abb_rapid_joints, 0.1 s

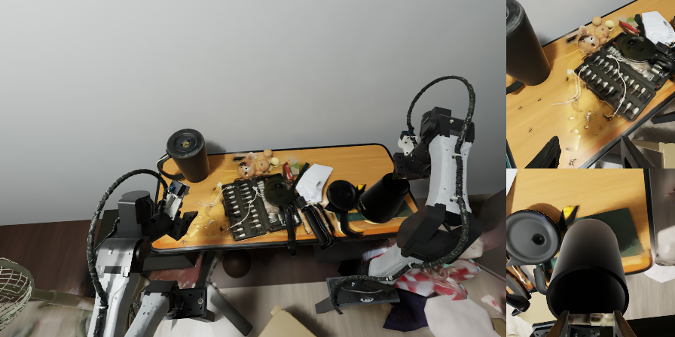R joints -25 95 99 -89 0 -15, 277 -429 224, 9 -4 -99, -18 -98 3, 36. L joints -6 42 51 -54 22 20, 212 215 238, 63 -43 -65, -57 -82 -1, 52. Camera -103 29 923, 54 -1 -84, -7 -100 -3
T_ROB_R: MoveAbsJ [-25.0,94.8,99.2,-88.7,0.2,-14.9], vmax, fine, tool0;
T_ROB_R: g_MoveTo 36.1;
T_ROB_L: MoveAbsJ [-5.6,41.7,51.5,-54.1,21.7,20.1], vmax, fine, tool0;
T_ROB_L: g_MoveTo 52.1;

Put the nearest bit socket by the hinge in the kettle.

T_ROB_R: MoveAbsJ [-26.1,94.8,97.7,-86.9,-1.6,-15.7], vmax, fine, tool0;
T_ROB_R: g_MoveTo 0.0;
T_ROB_L: g_MoveTo 52.3;
